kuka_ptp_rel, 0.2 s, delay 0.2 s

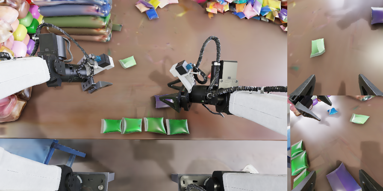R joints -1 91 34 -2 -56 -37, 299 -79 77, 31 82 -48, 85 -46 -25, 71. L joints 7 98 52 -19 45 75, 363 139 79, 38 -66 -64, -92 -29 -24, 71. Camera 55 1 565, 42 0 -91, 2 -100 0

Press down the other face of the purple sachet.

R: PTP_REL {A1 2.97, A2 0.73, A3 5.24, A4 -8.42, A5 7.08, A6 1.98}
R: GRIP(71.2)
L: PTP_REL {A1 -0.32, A2 3.79, A3 7.64, A4 -7.20, A5 -5.80, A6 4.72}
L: GRIP(71.1)
